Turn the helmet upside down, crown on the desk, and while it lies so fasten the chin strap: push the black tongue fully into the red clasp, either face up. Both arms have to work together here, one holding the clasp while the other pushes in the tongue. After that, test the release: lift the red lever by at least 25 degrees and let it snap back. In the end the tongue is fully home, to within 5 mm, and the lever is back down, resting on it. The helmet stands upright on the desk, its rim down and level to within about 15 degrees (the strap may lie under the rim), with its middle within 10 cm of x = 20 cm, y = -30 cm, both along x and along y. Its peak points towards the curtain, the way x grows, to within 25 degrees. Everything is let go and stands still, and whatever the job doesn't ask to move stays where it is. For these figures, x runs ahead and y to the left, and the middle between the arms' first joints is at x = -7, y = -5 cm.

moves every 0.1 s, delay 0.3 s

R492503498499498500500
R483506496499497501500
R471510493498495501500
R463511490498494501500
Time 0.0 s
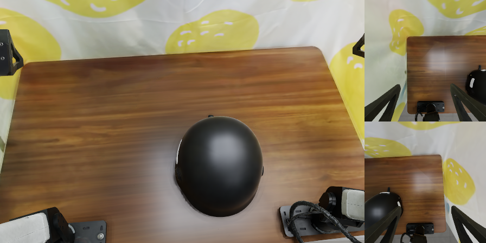C565 R596592332498588547600500505094 L420594315497588547600499508094

R461508488499495501500
R464506484500496501500
R466507483500497500500
R467508481500497500500
R476505486
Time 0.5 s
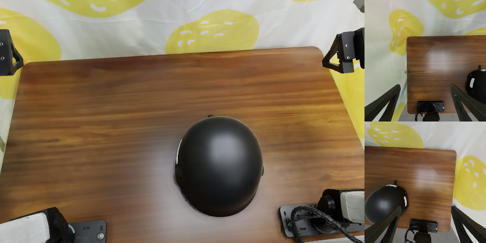C565 R581598330490591540598503518094 L420594315497588547600499508094

R479505484502500500500
R479506481502499500500
R474508475501497500500
R481505480501499500500
R484506479502499500500
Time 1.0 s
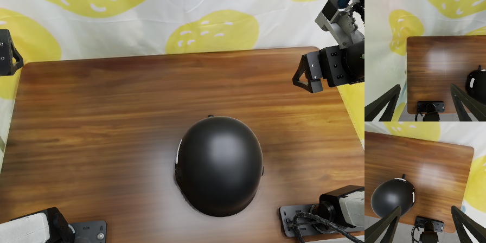C565 R567604323486593535596504528094 L420594315497588547600499508094

R485509476502499499500
R482511469502496499500
R487507476
R491508477503499500500
R492510475503499500500
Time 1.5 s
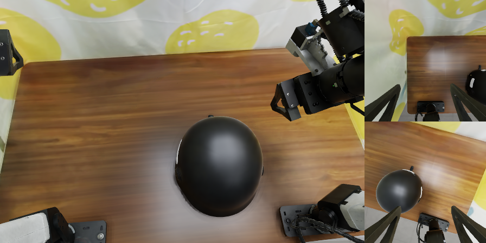C565 R556609312483594530592504539094 L420594315497588547600499508094

R491514468502497499500
R494509475502499500500
R497512477503500500500
R498515476504499500500
R497520470504497500500
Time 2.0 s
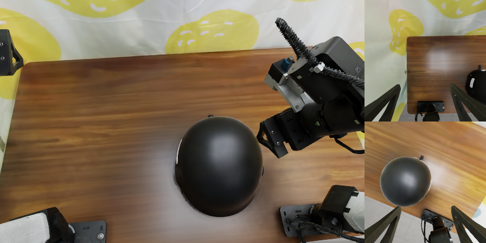C565 R549616298482595526587503549094 L420594315497588547600499508094

R499514479504499501500
R500517483504500502500
R500522484505500502500
R500528479505497501500
R500520486504499502500
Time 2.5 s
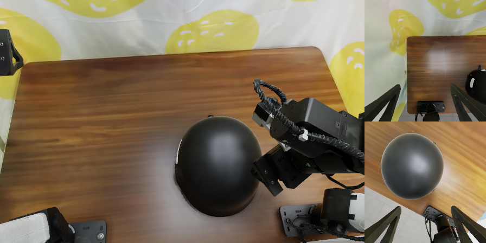C565 R546624286481595524581501558094 L420594315496588547600499508094

R499519492504501503500
R498518495505501504500
R499520494505500503500
R499517496505500503500
R498512499504501504500
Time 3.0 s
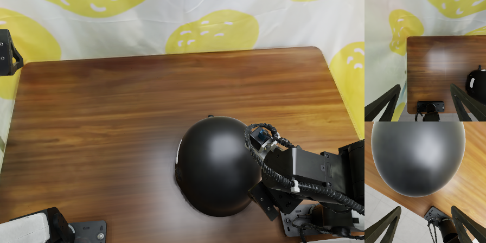C565 R546635277481595523577500564094 L420594315496588547600499508094

R498507501504502504500
R499505502504502504500
R499504502504501503500
R500504502504501503500
R500504501504501502500
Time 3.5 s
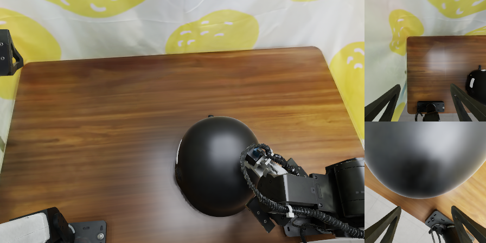C565 R546643273480595524574499567094 L420594315496588547600499508094

R501504501504501502500
R501504502504501502500
R502502504504502502500
R501499505504502502500
R501497505504503502500
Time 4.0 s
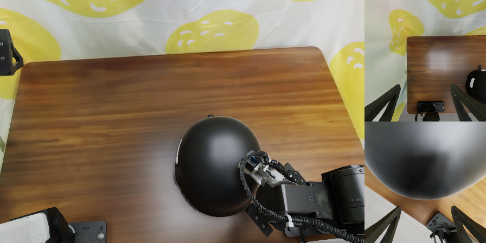C565 R545646271478595523573500569094 L420594315496588547600499508094

R501497505504502502500
R502497505503502501500
R502497506503502501500
R503498505503502501500
R503499504
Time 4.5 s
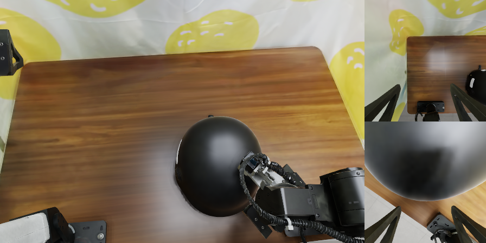C565 R545647271477594524573500569094 L420594315496588547600499508094

R503500502
R502500501
R502501500
R502501499
hold
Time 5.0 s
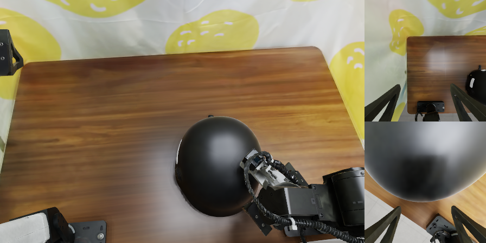C565 R545646272476593527574500567094 L420594315496588547600499508094

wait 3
R499501502
R497501504
R491502510
R487503514
R479502519
R472501519499496501500
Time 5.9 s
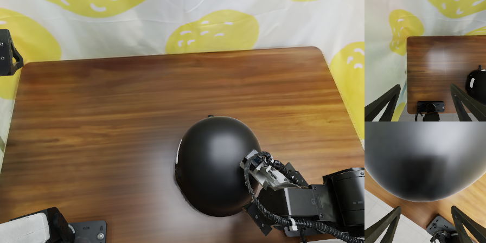C565 R545646273476593528574499567094 L420594315496588547600499508094

R465498525499496503500
R458493529500495506500
R453489533500495508500
R452489534500494508500
R451489534501494508500
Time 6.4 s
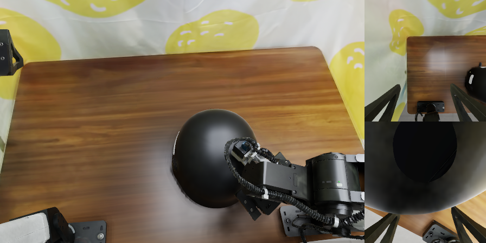C565 R542650281484595527576494564094 L420594315496588547600499508094

R450490535501495508500
R450490536501495508500
R451491538501495508500
R453491537501495508500
R455491534501495508500
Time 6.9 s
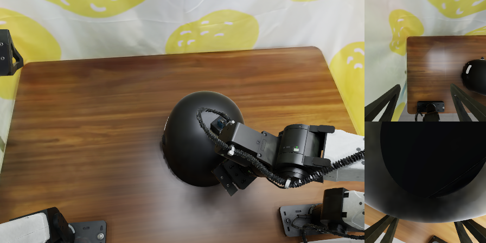C565 R531650293485595527576494565094 L420594315496588547600499508094

R461491527501495508500
R464492524500495508500
R467492521500495508500
R468492521500496508500
R470492519501496508500
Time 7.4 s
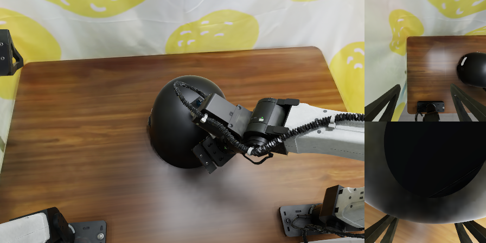C565 R521650304485595527576494565094 L420594315496588547600499508094

R472492517501496508500
R474492515501496508500
R474493515500496508500
R474493515500496508500
R473493516500497508500
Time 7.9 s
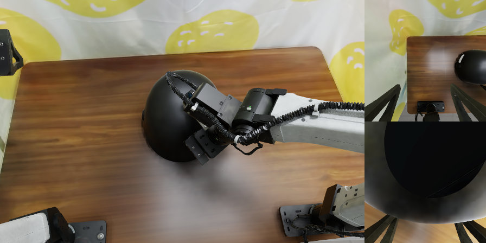C565 R517650308484595526576494565094 L420594315496588547600499508094

R475493515501497508500
R477493513501497508500
R479493511501497507500
R480493511501497507500
R480493511501497507500
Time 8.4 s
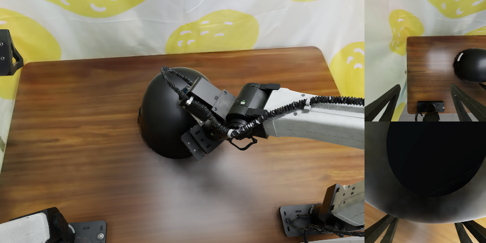C565 R515650310484595526576495565094 L420594315496588547600499508094

R483494508501497507500
R487495505500497506500
R491497502500498504500
R495498501
R498499500
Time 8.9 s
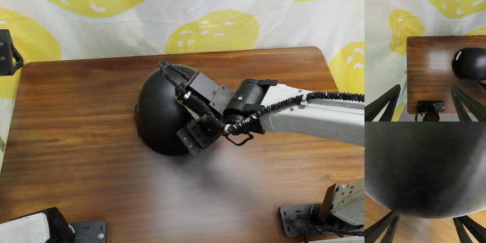C565 R512649313480594527575497566094 L420594315496588547600499508094

R500500499
hold
hold
hold
hold
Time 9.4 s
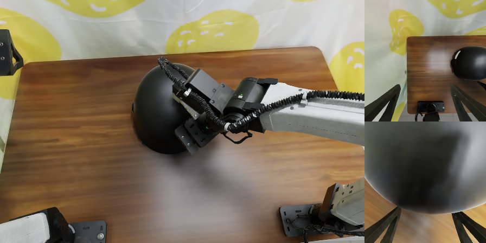C565 R510648313477593527574499567094 L420594315496588547600499508094

R502499497 L503503506498498497500
R504497496 L506507512497496494500
R509493495498503503500 L513514525493493487500
R514489493497506507500 L520516534491489482500
R521487496494513515500 L525516538490487480500
R528486500491519521500 L529517535490486478500
R534489510488523526500 L532518530489485478500
R534491516487525530500 L533519528487484478500
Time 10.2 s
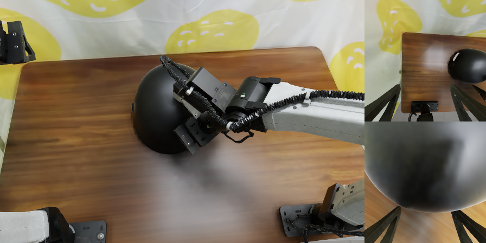C565 R510647313473593526575503566094 L422601324502592539598491515094

R532495523486524533500 L536522527485483479500
R529496526486522535500 L538525526483482480500
R521497529487519537500 L541529523480481480500
R515498529488517539500 L543531522479480481500
R507498521490514540500 L546536519476479482500
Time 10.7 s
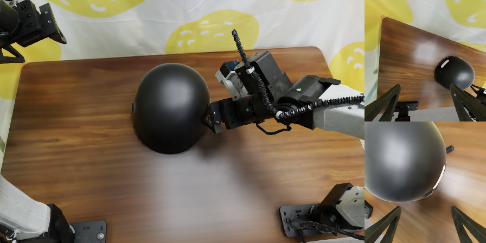C565 R527644323452584527585536538094 L431611338517595526590475535094

R502502515490512540500 L548539516474478483500
R497505503490509539500 L549541512473478485500
R495503497491508538500 L549542509471477486500
R495497491494506536500 L548541504471478488500
R496491488496505534500 L547539501471478490500
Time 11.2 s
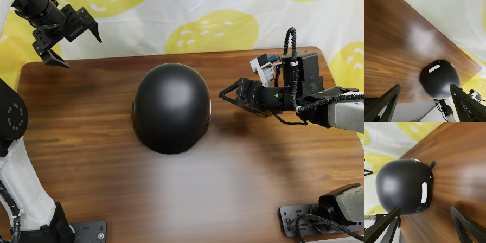C565 R537648335428561533567574511094 L446628350530595507574472561094

R497486489498503528500 L539530496474482492500
R498482491500502522500 L531520493478485494500
R499480494502501515500 L520507490484490495500
R500485494502501510500 L512499488488493496500
R501493493500500506500 L509496488491496497500
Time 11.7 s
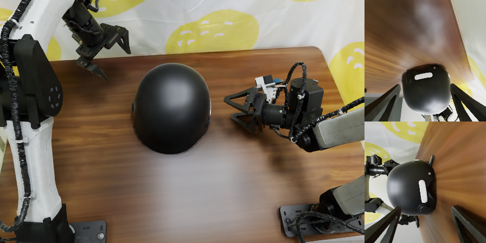C565 R537654332413535535536593496094 L461646356539591489556486582094

R502500492497500503500 L508496489492497497500
R503503490496500502500 L508496489492498497500
R503504490495501501500 L508496489493499497500
R503504492496501501500 L507498489493499498500
R502501496 L505501490494500498500
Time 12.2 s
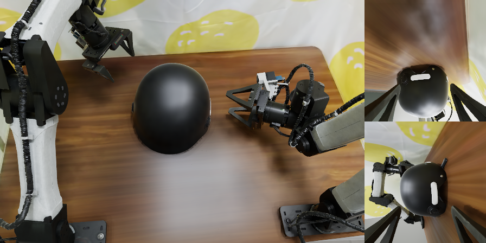C565 R536649333410524537526596501094 L463648356541590487550490586094

L503502493495500499500
L501501497
L499499498
L499498497
L499498496
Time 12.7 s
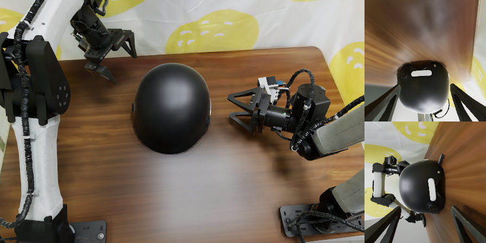C565 R537650331410525537525597497094 L465647354544588482549493587094

L499499495
L499499495
L499499495
L499499496
L499499496
L499499496
L499499496
L499499495
L499499495
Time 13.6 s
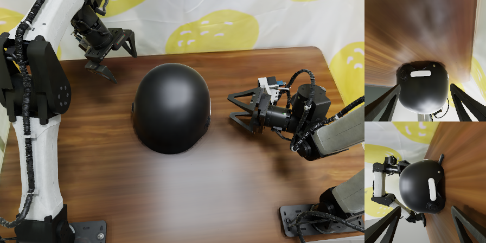C565 R537650331410525537525597497094 L465647354544588483549493587094

L499499496
L499499495
L499499495
R495501503499500501500 L503507493
R491502507497500502500 L506515491496500501500
R483504512495500505500 L513525490496501501500
R477507518492500506500 L519528496500501500500
R477506518493500506500 L517527502503500500500
R476503520493502507500 L517526512508500499500
R475503521493503507500 L517526523513499498500
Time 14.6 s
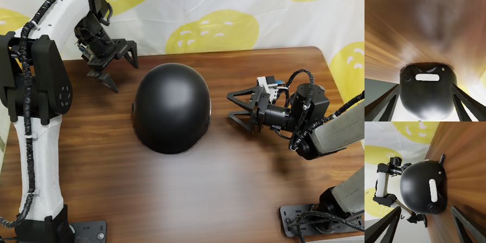C565 R536650332410523536523597495094 L467653347543586472550504587094

R472504522492504507500 L516522527515499498500
R472503522493504507500 L516519526516499497500
R477497519496505507500 L515513526516499497500
R481492516498505507500 L514510525515500497500
R484485512502504506500 L513504527516500496500
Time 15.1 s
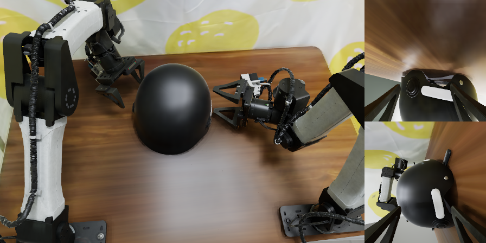C565 R526652337407519532515598487094 L470661341540584463550513585094

R484478511507503507500 L512502527516500496500
R485477511508502506500 L512502527516501496500
R486475510509502506500 L512501526515501496500
R487474511509502506500 L512501526515501496500
R487473510510502507500 L511501525515501496500
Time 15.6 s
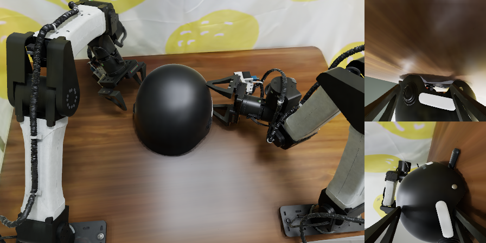C565 R522651339407516534511598483094 L471664341540584464549514586094

R486471511511502507500 L510500523514501496500
R487471510510502507500 L507500520512500497500
R488471511510502507500 L504499517509500498500
R488469511511502507500 L502500514507500498500
R488468511512502507500 L500501510505500499500
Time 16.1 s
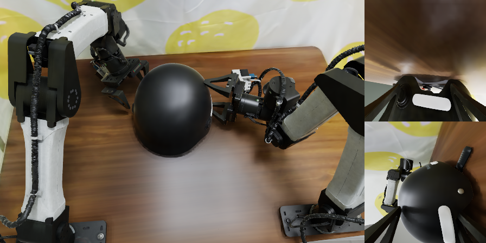C565 R520649339407513533509599486094 L473664343541585468550508586094

R489469511511502507500 L499501508504500500500
R490471511511502507500 L498500505
R491473510510503506500 L497500503
R491474510509503506500 L497500502
R491475510509503506500 L497500502
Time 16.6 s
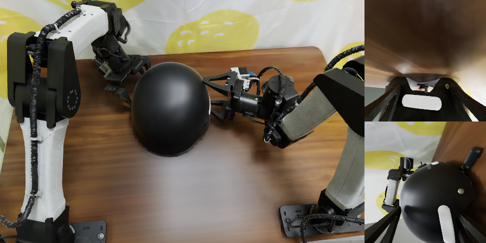C565 R519647340406511533507599488094 L475664346543586474550501586094

R492475509509502506500 L497500502
R493477508508502505500 L498500501
R495482506507502504500
R498489504504502502500 L501499497
R500493504503501501500 L502498496
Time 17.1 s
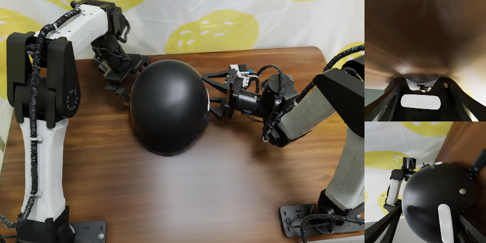C565 R518644341406507534504600491094 L474665348542587476550500586094

R501497503 L502498495
R501498503 L502498495
R501499502 L502498495
R501500502 L502498495
R501500501 L502498495
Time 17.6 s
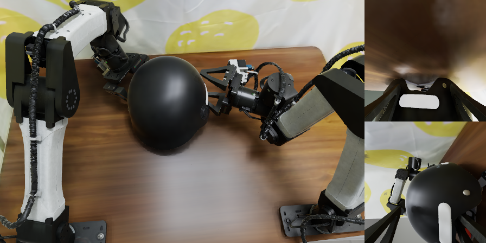C565 R516641342406503535502600496094 L473665348542588477550499587094

R502501501 L502498495
R502501501 L502498495
R501502501 L502498496
L502498496
L502498496
R496498499501500500500 L501499496
R491495499502500501500 L501499497
R484488500504501503500 L499498497
R477482499505501505500 L498498498
R476479499505501506500 L490497500500500502500
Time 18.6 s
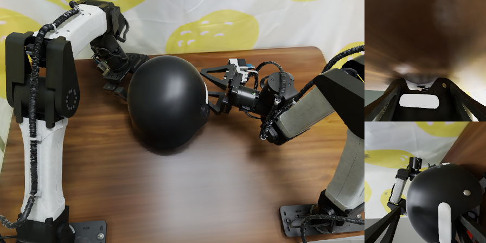C565 R516640342406503535501600496094 L473665348542588477550499587094

R478480501503501506500 L483496503503500505500
R479478504503500507494 L477493508506501508500
R479477506502500507494 L472490510508502512500
R481481506500501507488 L470483512509502515500
R483486507498501506491 L469476515510503518500
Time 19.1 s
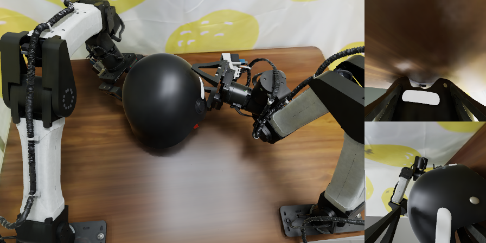C565 R510634342407497535497600503093 L470663347541588476548502587094

R487493507497502505495 L473475515510502516500
R489498507496502504492 L473475515510502515500
R492505506495502502492 L471479514509501516500
R494509506494502501495 L470484516509501516500
R495514505493501500500 L469488518509501516500
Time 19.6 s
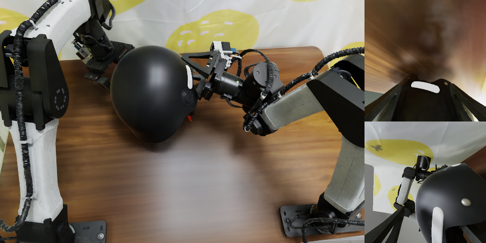C565 R503625344407487533489599508079 L461655351529594483549501587094

R495517503493501499500 L470490519509500515500
R495519502493500499495 L471492519509500514500
R495521501493500498495 L472494519509500514500
R495521502493499498500 L473496518508499513500
R495522502493499498500 L473495519509499512500
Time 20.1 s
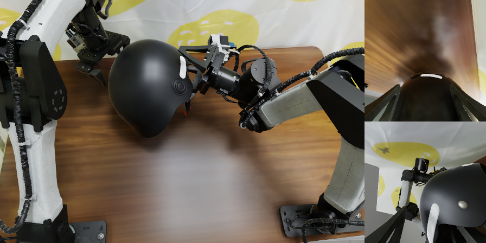C565 R501621346408483535485598509072 L457648352521597486551501586094

R495523502492499498500 L474495520509499512500
R495525502492499498500 L473496520509499512500
R496526501492499497500 L475496520509499511500
R496527501492499497500 L477499519508499510500
R496528500492499496500 L478501518507499509500
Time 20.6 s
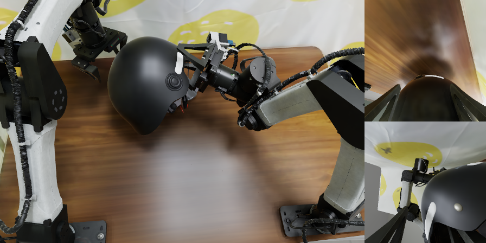C565 R500619346408481535483598510069 L455645352515598488551502586094

R496529499491499496500 L479502518507499509500
R496528499491498496500 L479503518507499508500
R497525499492499496500 L479504517507499508500
R498519498494499496500 L483504516506499507500
R499514498496499497500 L487504515506499505500
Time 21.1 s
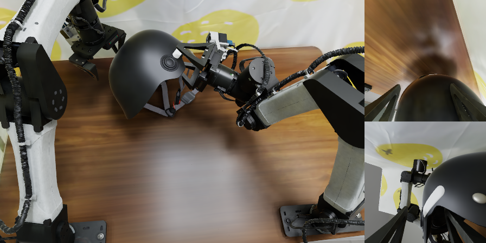C565 R500620347409480536483598509068 L454644353513599490551502586094

R500513499496499497500 L490503512505499504500
R500512499496499497500 L494504508502499502500
R500508499497499497500 L500504502
R501505498 L503504499
R501502498 L505505497
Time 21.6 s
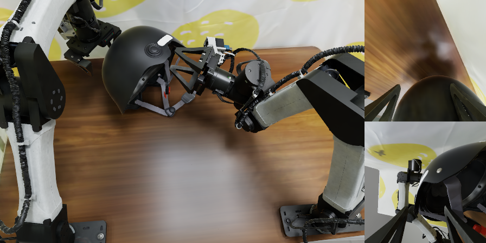C565 R499624347408483536484599505068 L449644357506600496550500586094

R501499498 L505505497497501499500
R500496499 L505505496497501499500
R500495499 L505505496
R501495499 L504505496
R501495499 L504504496
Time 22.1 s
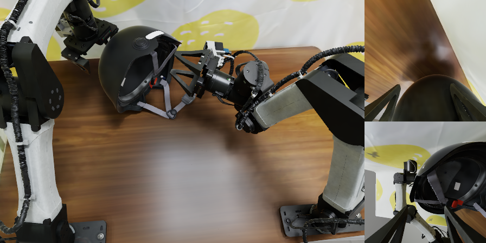C565 R499627347408487536487599501068 L447643358505600498550499587094

R501495499 L503503496
R501496499 L503500497
R501496500 L502499498
R500496500 L501499498
R500496500
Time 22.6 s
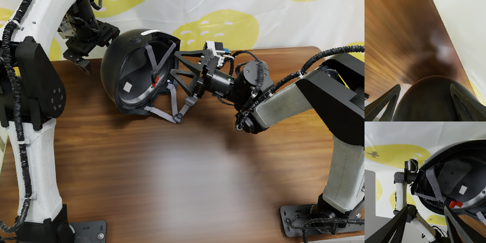C565 R499627347408487536487599501068 L448645358505600496550501586094

R500496499
R500496500
R500496500
R500496500
R500496500
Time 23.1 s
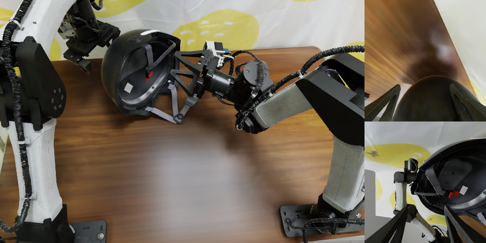C565 R499627347408487536487599501068 L448645358505600496550501586094

R501496500
R501496500
R500497500
hold
hold
hold
